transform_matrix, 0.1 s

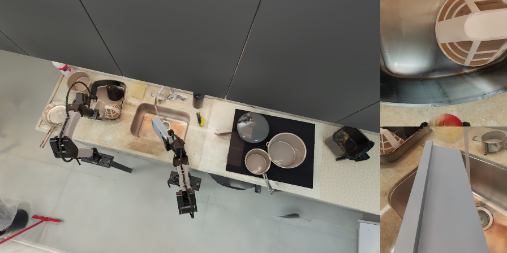R 237 -131 133, 56 72 -42, 69 -68 -24, 51. L 272 372 127, 22 0 -97, 2 -100 0, 29. Camera -70 -366 1477, 29 7 -95, 24 -97 0
right matrix: 0.460 0.691 0.558 0.237 0.154 -0.681 0.716 -0.131 0.875 -0.243 -0.420 0.133; gripper: 0.051
left matrix: 0.974 0.020 0.223 0.272 0.021 -1.000 0.000 0.372 0.223 0.005 -0.975 0.127; gripper: 0.029

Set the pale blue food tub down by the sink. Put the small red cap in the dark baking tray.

right matrix: 0.292 0.863 0.412 0.224 0.251 -0.485 0.838 -0.091 0.923 -0.141 -0.358 0.148; gripper: 0.009
left matrix: 0.964 0.054 0.261 0.296 0.052 -0.999 0.014 0.395 0.262 0.000 -0.965 0.098; gripper: 0.000
